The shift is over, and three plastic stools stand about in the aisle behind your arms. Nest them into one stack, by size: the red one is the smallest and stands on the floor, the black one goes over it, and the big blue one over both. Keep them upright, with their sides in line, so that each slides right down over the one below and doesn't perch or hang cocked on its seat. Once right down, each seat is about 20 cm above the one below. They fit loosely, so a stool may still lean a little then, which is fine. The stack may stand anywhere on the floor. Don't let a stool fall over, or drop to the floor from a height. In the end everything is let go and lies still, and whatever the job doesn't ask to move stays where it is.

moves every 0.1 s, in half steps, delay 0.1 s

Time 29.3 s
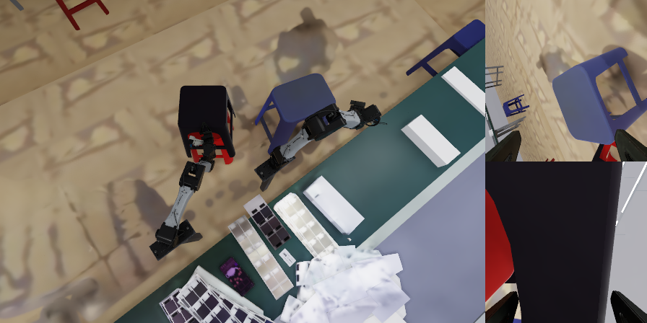C574 R443852407477498597500400498093 L642808412521567571492573432092

L452598641541472518500
L445602633543470519500
L438610616543468519500
L437610603546468519500
L438608568546468519500
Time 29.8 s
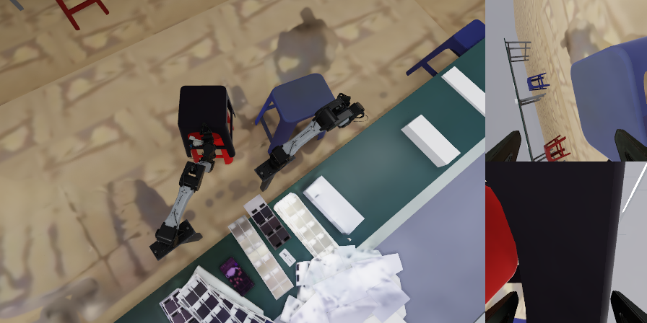C574 R443853406477499597500400499093 L634832437505544590501590456092

L436608540543468519500
L440604498540470517500
L444598472537472514500
L452584447531478512500
L466572431525484510500
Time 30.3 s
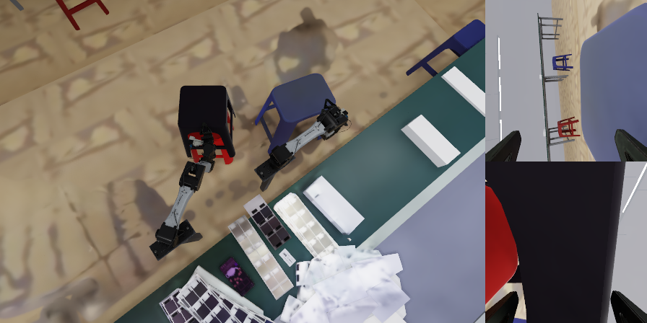C574 R443853406477499597500400499093 L622854438488516598505599485092

L481552434517488510500
L488538445511490508500
L492516470506490505500
L494504488504492501500
L498498499504494498500
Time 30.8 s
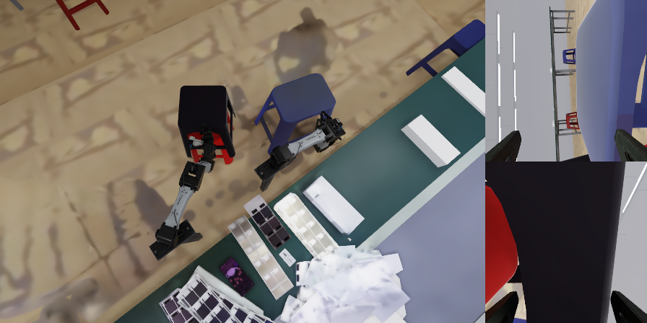C574 R443853406477499597500400499093 L620862428485508598501600492092

hold
hold
hold
hold
hold
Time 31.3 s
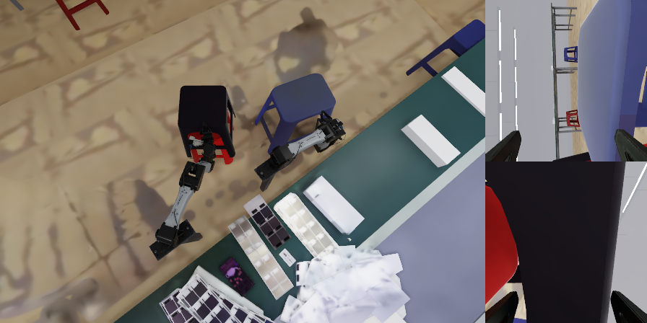C574 R443853406477499597500400499093 L620861428483507598502600493092

hold
hold
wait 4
R503498490 L494514498500498500500
R505496479 L488528496500496500500
R509490460 L482540494499494502500
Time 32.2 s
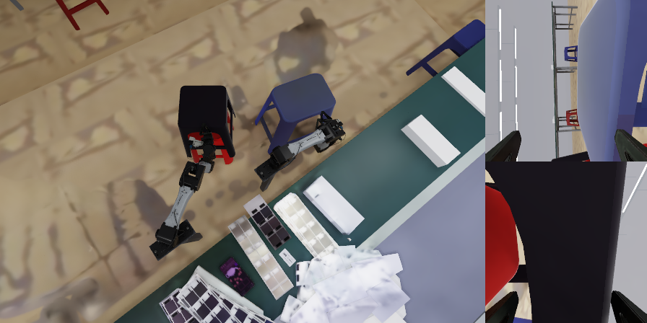C574 R442856404477500597501400501093 L620863428482506598502600494092

R518470451 L480542493500494500500
R516466430504496498500 L481542496
R508462414502492497500 L483540500501494498500
R462460420492482494500 L483540503501494498500
R422458433483474490500 L484538505501494498500
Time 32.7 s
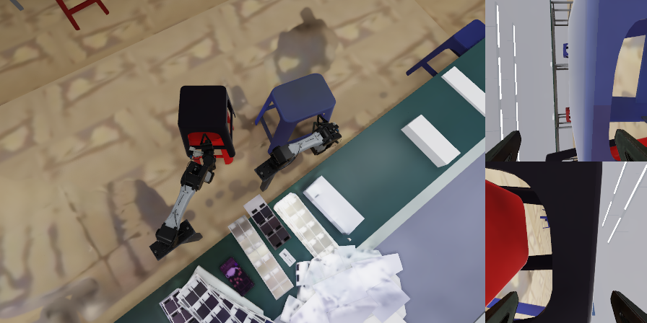C574 R443856385478504597502400505093 L616873426480506598502600494092

R383448454488466486500 L480538510500494500500
R353442467495460484500 L479540515500494500500
R334452473499458484500 L477538521499492502500
R334460473499460487500 L473534530499492502500
R339462477503462490500 L472524542499492502500
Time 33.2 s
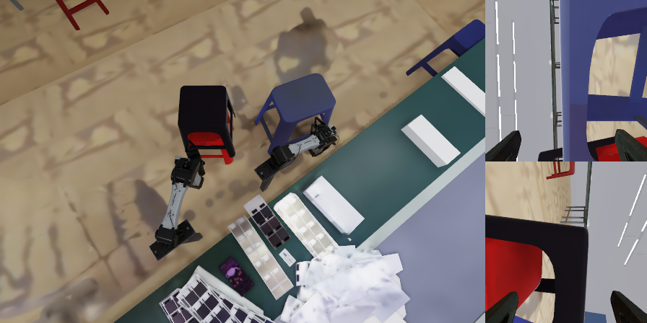C574 R416851375458518589495402517093 L614881428477506597503600495092

R342458479504466491500 L476516547499492502500
R345456481506468495500 L481510550
R345458481508470496500 L484506553497496500500
R351460480505474496500 L486504554
R354460480504478495500 L486504554
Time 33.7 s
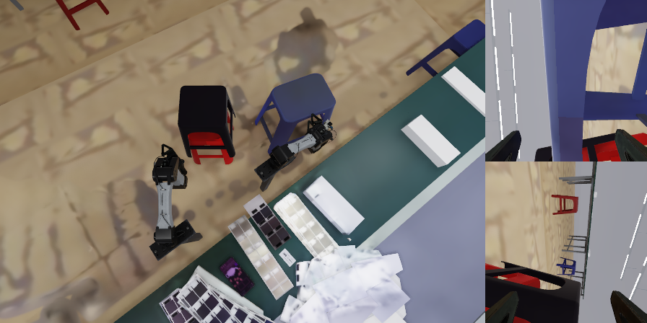C574 R383847367439520576488402517093 L610883436471506596502600495092

R371462480502482497500 L488504551
R387464482502486497500 L489506546
R416474483501492498500 L492506531
R433476486501496498500 L496504519
R462478497 L499504512
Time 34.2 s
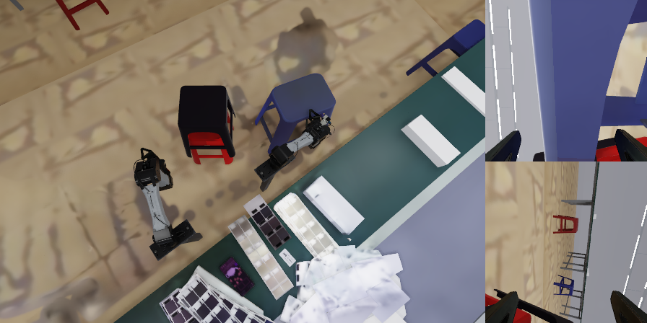C574 R360844361431523569484403516093 L608883442471506596503600495092

R481478506 L497504510
R493478510 L497504510
R494480508 L497504510
R492480507 L496502509
R491480509 L497500508
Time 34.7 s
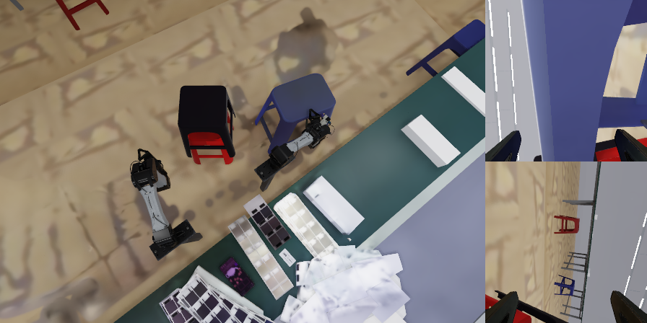C574 R359844361432523569484403517093 L608884443472507596503600494092

R492482507
R493488502
R494496501
R496500499
hold
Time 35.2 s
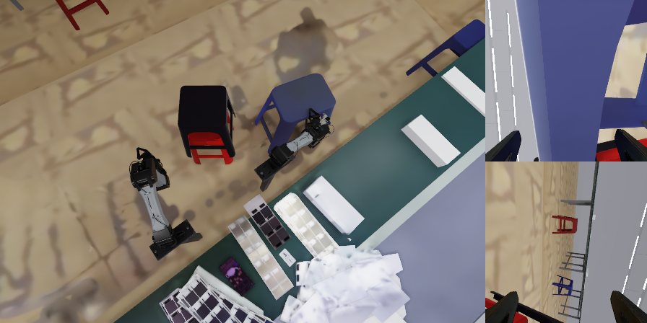C574 R358842362431522569484403516093 L608884444472507596502600494092

hold
hold
L500498500500500500460
L500498500500500500460
L500498500500500500460
L500498500500500500460
